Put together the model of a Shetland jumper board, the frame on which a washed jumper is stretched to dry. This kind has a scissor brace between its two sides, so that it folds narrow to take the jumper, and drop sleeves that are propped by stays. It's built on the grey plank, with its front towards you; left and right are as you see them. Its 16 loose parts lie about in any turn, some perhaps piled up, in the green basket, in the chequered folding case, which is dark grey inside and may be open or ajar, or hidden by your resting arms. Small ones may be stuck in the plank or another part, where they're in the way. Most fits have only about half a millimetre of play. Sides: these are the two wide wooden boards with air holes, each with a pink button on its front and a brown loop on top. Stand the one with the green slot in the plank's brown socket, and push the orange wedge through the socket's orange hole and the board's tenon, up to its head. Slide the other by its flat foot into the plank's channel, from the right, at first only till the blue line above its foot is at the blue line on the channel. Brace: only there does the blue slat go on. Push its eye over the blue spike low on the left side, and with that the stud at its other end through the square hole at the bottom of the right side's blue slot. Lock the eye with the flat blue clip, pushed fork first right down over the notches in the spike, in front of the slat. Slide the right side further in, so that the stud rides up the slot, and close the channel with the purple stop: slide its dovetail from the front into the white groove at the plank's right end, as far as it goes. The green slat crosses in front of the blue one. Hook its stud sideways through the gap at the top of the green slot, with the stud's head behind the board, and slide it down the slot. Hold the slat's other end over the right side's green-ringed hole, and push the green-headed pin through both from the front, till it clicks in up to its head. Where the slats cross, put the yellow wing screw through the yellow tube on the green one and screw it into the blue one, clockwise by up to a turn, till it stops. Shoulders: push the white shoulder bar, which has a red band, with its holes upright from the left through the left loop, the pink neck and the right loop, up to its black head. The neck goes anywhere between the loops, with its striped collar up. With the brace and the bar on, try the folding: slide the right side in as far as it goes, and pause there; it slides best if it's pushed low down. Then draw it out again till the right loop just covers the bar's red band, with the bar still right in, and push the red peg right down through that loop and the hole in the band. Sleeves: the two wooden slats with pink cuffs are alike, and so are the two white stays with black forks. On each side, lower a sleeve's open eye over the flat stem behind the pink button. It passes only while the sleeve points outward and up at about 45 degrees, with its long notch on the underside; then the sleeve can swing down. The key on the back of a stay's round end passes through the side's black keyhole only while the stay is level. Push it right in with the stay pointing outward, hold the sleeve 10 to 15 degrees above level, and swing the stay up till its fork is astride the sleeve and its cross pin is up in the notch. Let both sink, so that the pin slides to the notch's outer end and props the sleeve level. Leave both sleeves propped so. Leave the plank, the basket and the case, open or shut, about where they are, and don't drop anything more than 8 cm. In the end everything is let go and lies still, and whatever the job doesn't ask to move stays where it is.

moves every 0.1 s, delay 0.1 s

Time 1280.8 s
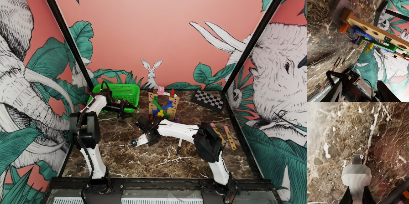C550 R493708342485598516459479589014 L471674375588546506539419544055

R525512480495499477490 L500504500
R524510482495499479490
R522509484495499481490
R522510486495499483490
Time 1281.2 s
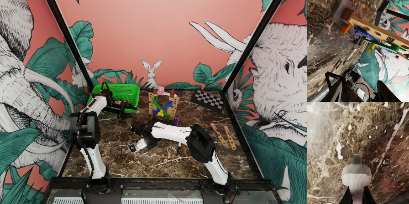C550 R494712337499599514454488588014 L471676375588547506540419543055

R521512489496499486490
R519513491496499489490
R517513493496500491490
R516511493496500492490
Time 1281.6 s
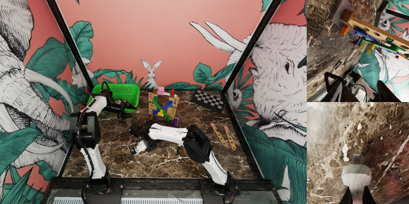C550 R496714336506599513453491588014 L471676375588547507540419542055

R516514493496500492490
R516515493496500492490
R516517493496500492490
R516518493496500492490
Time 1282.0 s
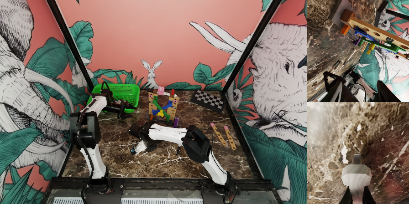C550 R496716336506599513453492588014 L471676375588547507540418542055

R516514493496500492490
R516511493497500492490
R516509493497500492490
R516508493496499492490
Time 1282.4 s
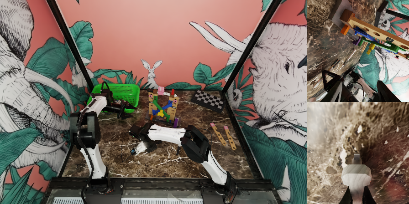C550 R496718336506599513454491588014 L471676375588547507540418542055

R517508492496499492490
R517508492496499492490
R516507493496499492490
R513505494497499494490
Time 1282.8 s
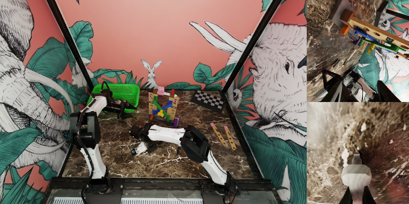C550 R497719335509599512453494588014 L471676375588547507540419542055

R508502497498500496490
R505501498
R505501498
R505500498
R505500498
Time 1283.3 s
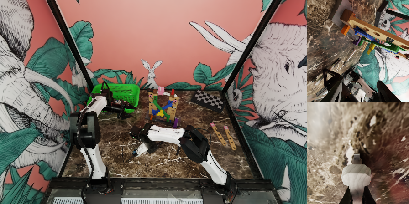C550 R499719335511599511453495588014 L471676375588547507540419542055

R504501498
R502501499
hold
hold
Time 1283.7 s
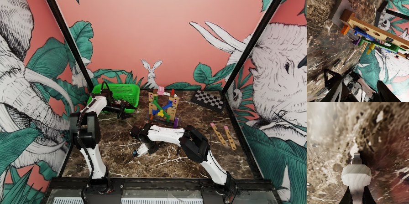C550 R500719334513599510453497588014 L471676375588547507540418542055

hold
R498501501
R498501501
R498501501
R498501501
R498501501
R498501501
R498501501500500501514
R498501501500500501513
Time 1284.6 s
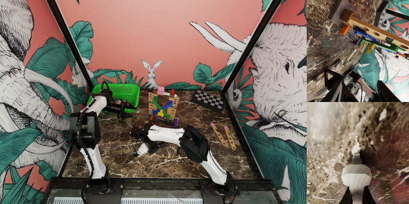C550 R500719334514599510453498588014 L471676375588547507540418542055

R498501501500500501512
R497499502
R497499502
R496499502
R496491501
R496482499
R495476499
R495469499
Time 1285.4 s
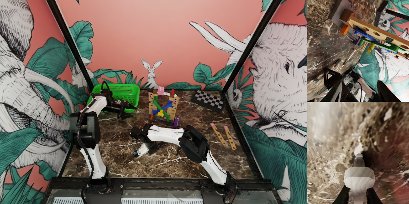C550 R500719334515599509453499588026 L471676375588547507540419542055

R495468498
R497469496
R501472497500500500530
R503474499500500500530
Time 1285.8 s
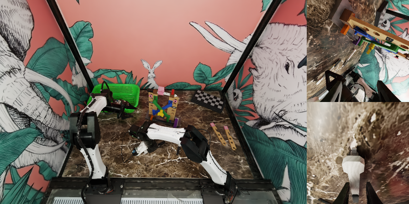C550 R499715334514599509453499588033 L471676375588547507540419542055

R507477501500500501516 L505504496501503503486
R510479504 L510507493502505505486
R518481509 L516511488504509509492
R525481514500501504500 L518513484505512512500
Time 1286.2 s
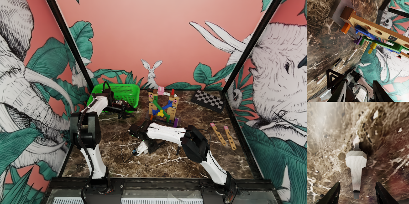C550 R501714334516598508452501588055 L473677373587549504543420541042

R532479521502503506500 L517512484507514513500
R532477525503505508500 L515511483508515514500
R526477522504504508500 L510509487508513512500
R525479522505505508500 L508506488508512511500
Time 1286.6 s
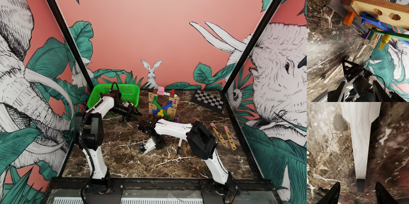C550 R513714340517598505457503590055 L480681367581558494557424531042

R528481520505507507500 L506504490508512511500
R533481521505509506500 L507503490509513511500
R523480518506507506500 L505501494508510508500
R524479518507509506500 L504500494508510508500
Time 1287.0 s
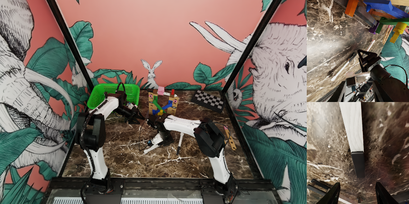C550 R524714345516599505465501594055 L484683362574566487567429520042

R527479518507511506500 L504499494509511508500
R535479519507513505500 L506500491509513509500
R526479517507511504500 L504498495508510507500
R527479517508512504500 L504498494508511508500
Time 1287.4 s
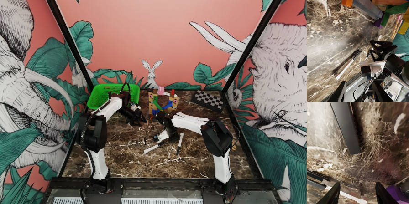C550 R536713351514599506477498597055 L487685357566572482574434508042

R529479516508514503500 L504499493509513509500
R532480514508515503500 L504499493509513509500
R538478517509519502500 L506500490510515509500
R540478517509521502500 L505501488510516510500
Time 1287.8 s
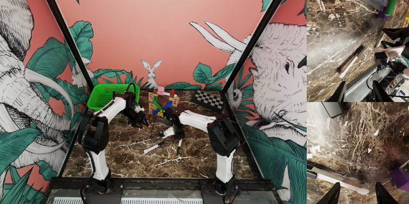C550 R545712354514599506490495599055 L489686353558578478580440496042

R532478514509518502500 L503501492509514509500
R534478513509519501500 L503503490509516510500
R536478512508521501500 L503504489510517511500
R530480509508517501500 L502502493509514509500
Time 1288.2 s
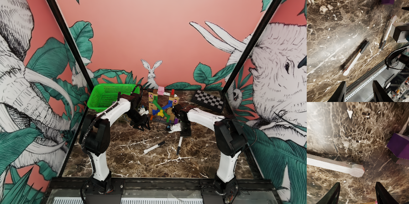C550 R555710357516599507507492599055 L491687348549584475582447481042

R534479510508520500500 L502502492510516509500
R537479509507522500500 L501504490510517510500
R527480508507517500500 L499503494509513508500
R532479508506519500500 L500504491509515509500
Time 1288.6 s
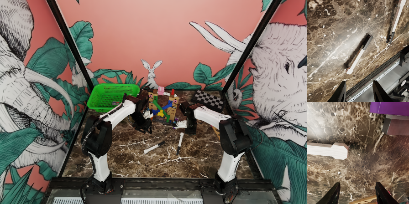C550 R565709360517598507526489596055 L493689344537589475582456465042

R533477507506521499500 L499507489509517511500
R538475509506525499500 L500510486510520513500
R541473511506528499500 L500512484510521514500
R540472515506528499500 L497512485511521514500
